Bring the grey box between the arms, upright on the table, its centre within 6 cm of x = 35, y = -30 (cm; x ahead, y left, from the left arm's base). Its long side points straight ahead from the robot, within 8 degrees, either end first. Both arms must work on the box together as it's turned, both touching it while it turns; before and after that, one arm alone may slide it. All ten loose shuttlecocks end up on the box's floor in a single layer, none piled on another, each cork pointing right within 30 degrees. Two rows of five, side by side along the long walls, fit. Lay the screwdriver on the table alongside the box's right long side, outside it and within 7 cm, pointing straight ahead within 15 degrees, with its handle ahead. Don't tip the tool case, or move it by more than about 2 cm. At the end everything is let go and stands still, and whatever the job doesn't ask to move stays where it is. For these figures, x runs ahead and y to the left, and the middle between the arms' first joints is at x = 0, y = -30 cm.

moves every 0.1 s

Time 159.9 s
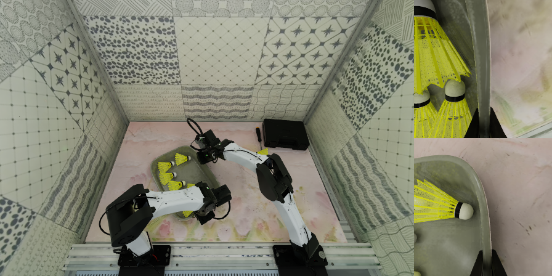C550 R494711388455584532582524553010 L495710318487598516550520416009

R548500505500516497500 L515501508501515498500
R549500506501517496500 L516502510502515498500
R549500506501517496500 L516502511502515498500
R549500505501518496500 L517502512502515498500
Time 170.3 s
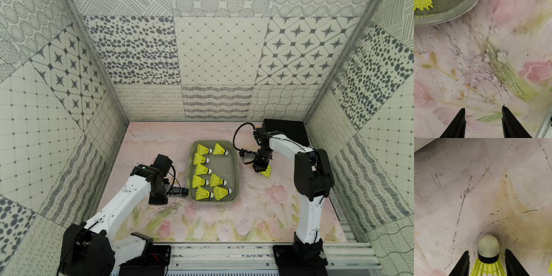C550 R569716376497600500540501592040 L455696328499599511499511401041

R501512503
R501512503
R501512503
R500511503501502499495
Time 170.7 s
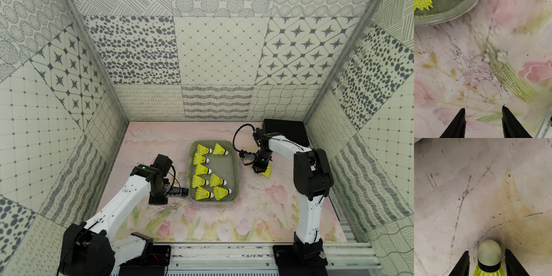C550 R569718376497600500540501592040 L455696328499599511499511401041

R500508504501502499495
R500506504501502499494
R500505503
R501505503
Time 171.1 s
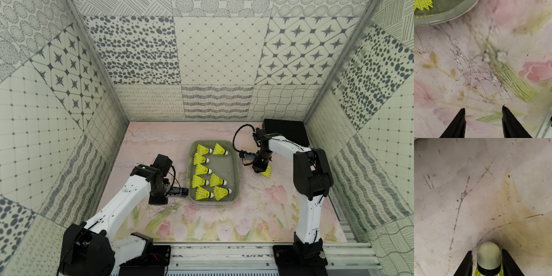C550 R569719376497600501541500591033 L455696328499599511499511401041

R501505503
R501504502
R501503502
R501501501500501499495
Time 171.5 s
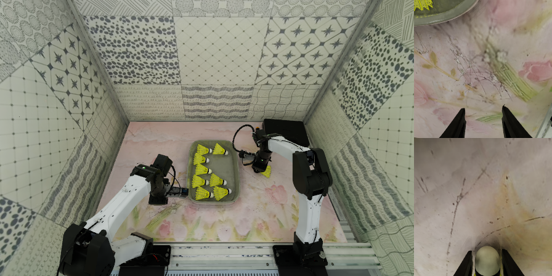C550 R569720376497600501542500591032 L455696328499599511499511401041

R501500501500500499495
R501500500500500499492
R501499501500500499492
R500499501500500500492
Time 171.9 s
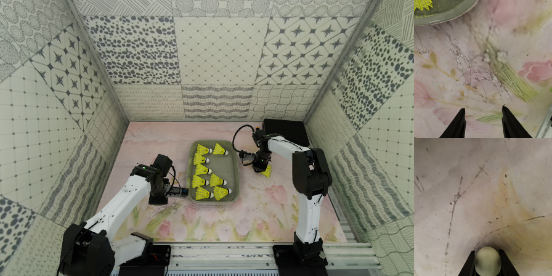C550 R570720376498600501542500591026 L455696328499599511499511401041

R500499500500500500495
R499499501500500500495
R499499500500500500506
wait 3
R500483500
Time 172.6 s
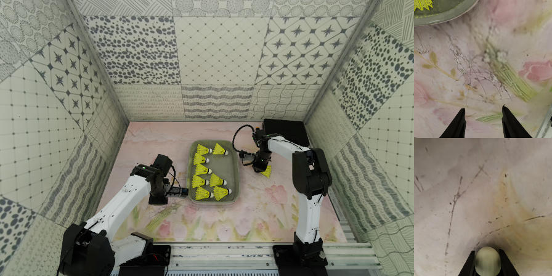C550 R570720376498600501542500591026 L455696328499599511499511401041

R500467500
R499445500500502500500
R498430498501504500500
R495434494500512500500
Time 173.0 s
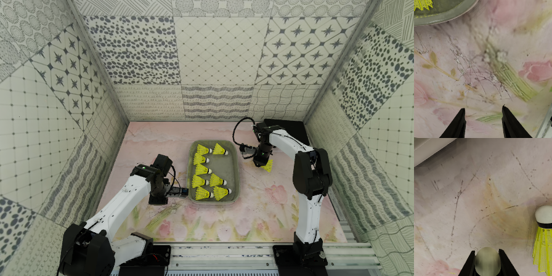C550 R569707379498600501545500589026 L455696328499599511499511401041

R492445489500519500500
R488463486498525500500
R487475486497528500500
R487481490499529500500
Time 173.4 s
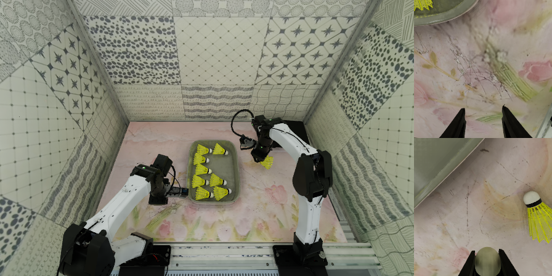C550 R565697378499600501564500577026 L455696328499599511499511401041

R487485494500530500500
R487489495500530500500
R486490497500531500500
R485494498500531500500
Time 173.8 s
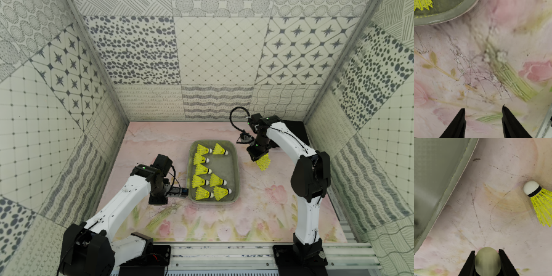C550 R561694377498600501583501556026 L455696328499599511499511401041

R485498498500531500500
R486501498499531499500
R486501499500531499500
R486500500500531499500
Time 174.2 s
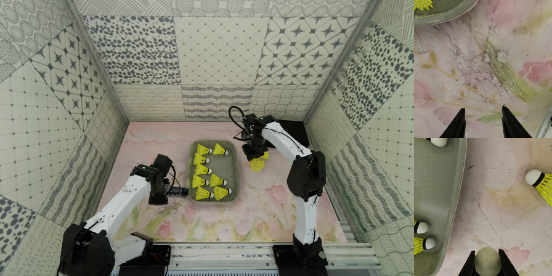C550 R556694376499600500595501530026 L455696328499599511499511401041

R486499500501531500500
R486499500501531500500
R487500500501531499500
R486500500501531499500
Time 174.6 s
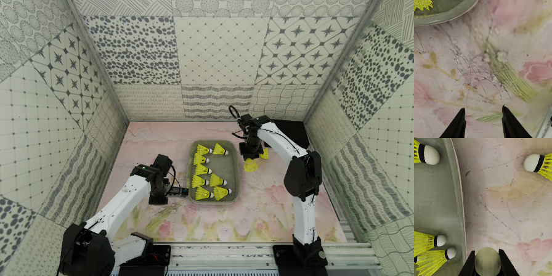C550 R551694376499600500600501501026 L455696328499599511499511401041

R486500500501531499500
R486500500501531499500
R487500501501531499500
R487500501501531499500
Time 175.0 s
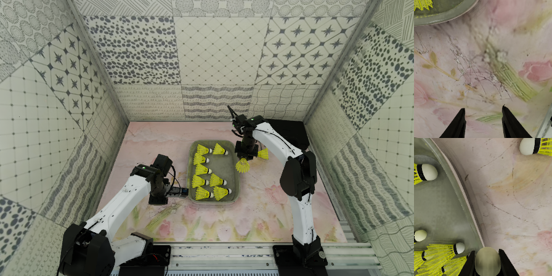C550 R547694376499600500596501472026 L455696328499599511499511401041

R488500500501531499500
R487500499501530498500
R487500499501530498500
R487501500501530498500
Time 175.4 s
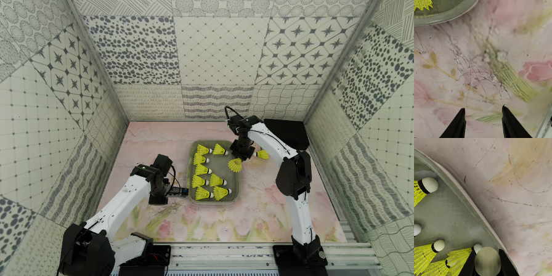C550 R542695376499600500584501446026 L455696328499599511499511401041

R488502500501531498500
R489503500501531498500
R489503499501531498500
R489504499501531498500
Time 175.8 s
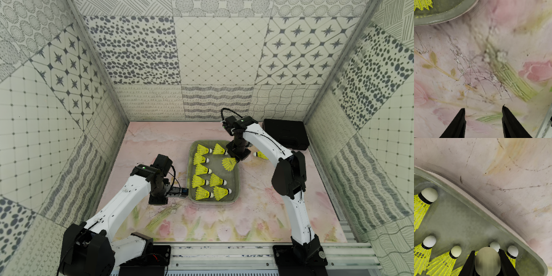C550 R537696376500600500564500423026 L455696328499599511499511401041

R489505500501531498500
R488508500501531497500
R489511500501531497500
R489516499501530497500
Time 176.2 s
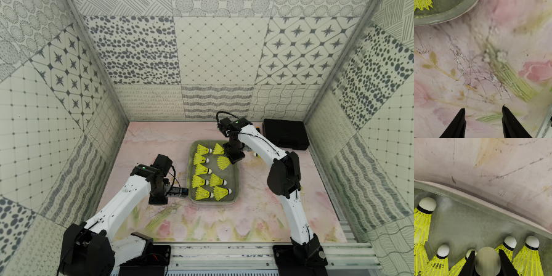C550 R533699375501600499539499408026 L455696328499599511499511401041

R490521499501529498500
R492526502502523498500
R495532502502517498500
R497526502502511498500
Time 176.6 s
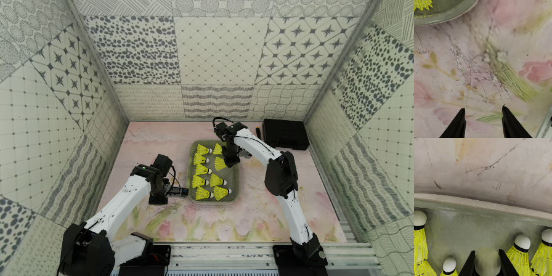C550 R530706375501600498518498402026 L455696328499599511499511401041

R499524503502506498500
R499520504503503498500
R500521503502501498500
R501518502
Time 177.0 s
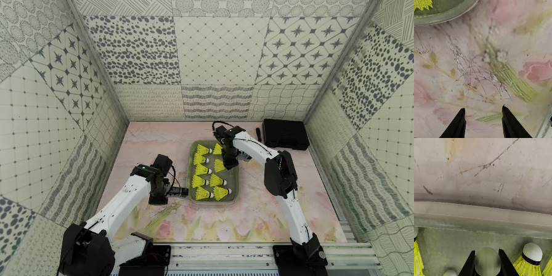C550 R530711375501600499514499401026 L455696328499599511499511401041

R501516501
R501514501
R501514500
R501514500
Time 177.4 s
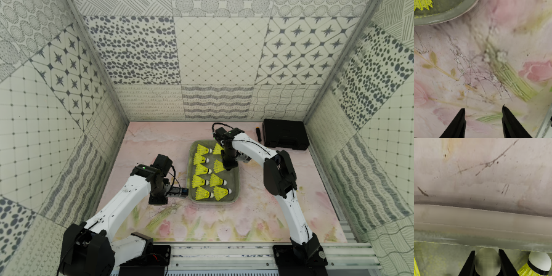C550 R529714376501600500514499401026 L455696328499599511499511401041

R502515499
R502515499
R502512499
R502509499
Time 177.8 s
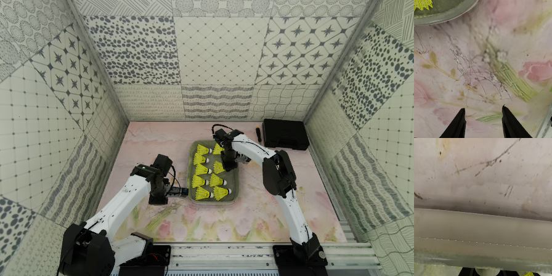C550 R529716376501600500514500401026 L455696328499599511499511401041

R503507498
R503506498
R503505498
R503504498
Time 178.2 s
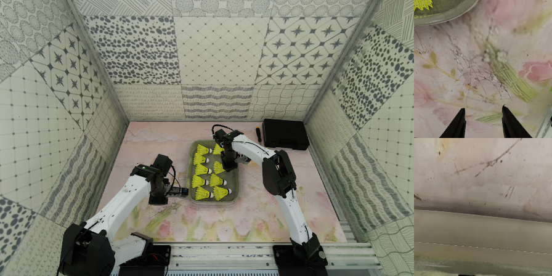C550 R529717376501600500514500401026 L455696328499599511499511401041

R502504498
R502503499
hold
hold
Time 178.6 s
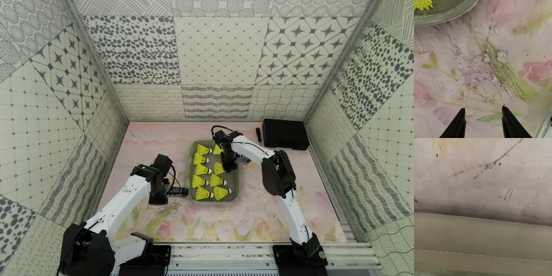C550 R530718376503600500515500401026 L455696328499599511499511401041

hold
hold
hold
R500500499500500500514
R500500499500500500510
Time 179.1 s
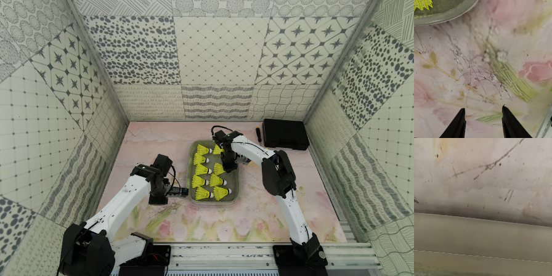C550 R530718375503600500515500401034 L455696328499599511499511401041

R500500500500500500506
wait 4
R499481500501500501500
R499463500502500502500
R502440502504500502500
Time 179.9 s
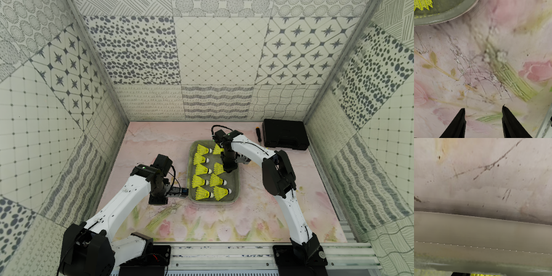C550 R530715376503600500515500401037 L455696328499599511499511401041

R505423502505501502500
R519429507505503499500
R533443510504505496500
R544461512502506493500
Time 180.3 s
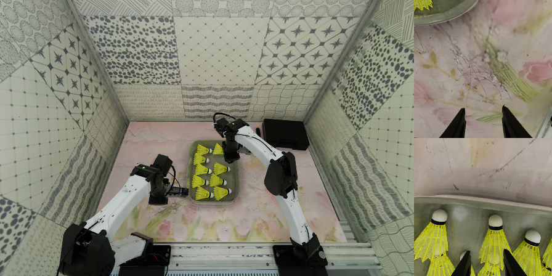C550 R532699380503600506512506401037 L455696328499599511499511401041

R538476507500505494500
R537487510501504493500
R537496511500504492500
R540499516501504492500
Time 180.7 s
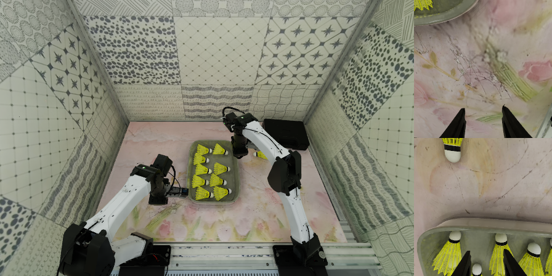C550 R543695384509599507505507400037 L455696328499599511499511401041

R534499515501504493500
R537504518501504492500
R537506518501504492500
R538507519502504491500
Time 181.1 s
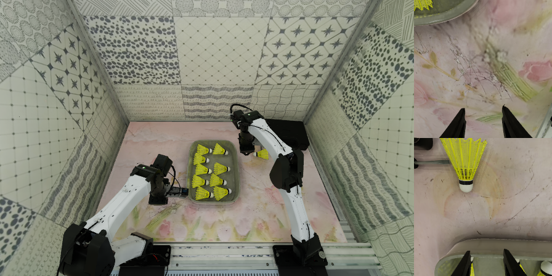C550 R554697390516598508499508400037 L455696328499599511499511401041

R533505516501503492500
R529504516502503494505
R524504514501502495505
R521505510501501495500
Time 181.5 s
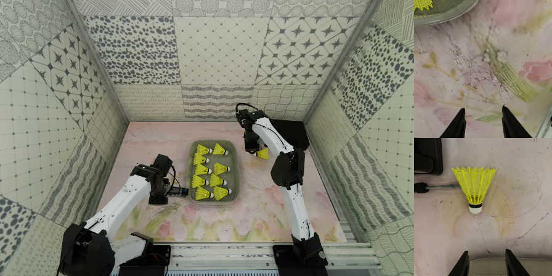C550 R562699394522597508495509401041 L455696328499599511499511401041

R518505510501501496500
R515504507500500496500
R513505507500500497500
R512505507500500497500
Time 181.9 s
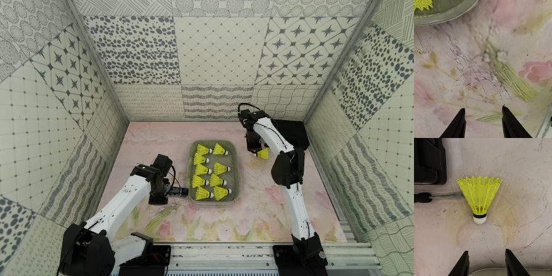C550 R566701396525597508494509401041 L455696328499599511499511401041

R512503507
R513501508501500497500
R511501508
R509500507
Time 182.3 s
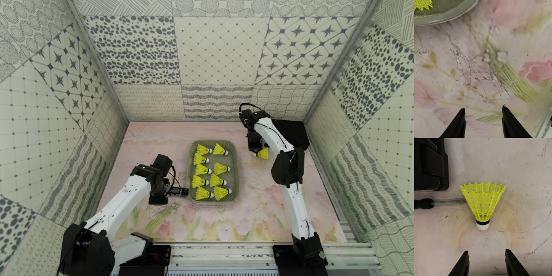C550 R568702397527596508493510401041 L455696328499599511499511401041

R507500504
R505499503
R505499502
R505499502
R505499502
R504499502
